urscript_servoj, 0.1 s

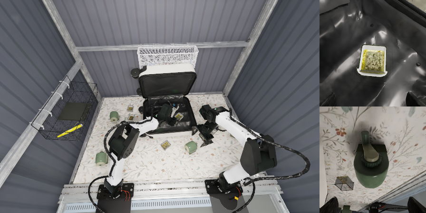R joints 15 90 70 -74 -20 79, 232 -184 121, -14 33 -93, -91 -41 -1, 86. L joints -40 119 83 -6 5 -1, 425 -61 90, 52 -53 -67, -67 -74 7, 86. Camera -124 49 873, 65 -1 -76, -4 -100 -2
servoj([0.2547, 1.5703, 1.2182, -1.2859, -0.3559, 1.3870]) # right
rq_move(20) # right
servoj([-0.6915, 2.0772, 1.4436, -0.1059, 0.0786, -0.0219]) # left
rq_move(21) # left

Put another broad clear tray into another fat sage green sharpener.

servoj([0.2592, 1.5728, 1.2104, -1.2753, -0.3559, 1.3900]) # right
servoj([-0.6884, 2.0825, 1.4409, -0.0989, 0.0866, -0.0171]) # left
